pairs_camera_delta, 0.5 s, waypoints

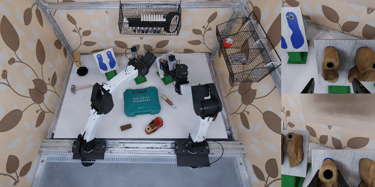R 154 -205 972, -48 -70 52, 87 -44 21, 23. L -40 -197 955, -31 -38 87, 92 -36 17, 58. Camera 947, -2 -47 -88

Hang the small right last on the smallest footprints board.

R: position x=-6 y=-4 z=+12 rotation rx=-0.2 ry=+0.3 rz=+0.4 grip=-23 | L: position x=+0 y=+0 z=+0 grip=-1
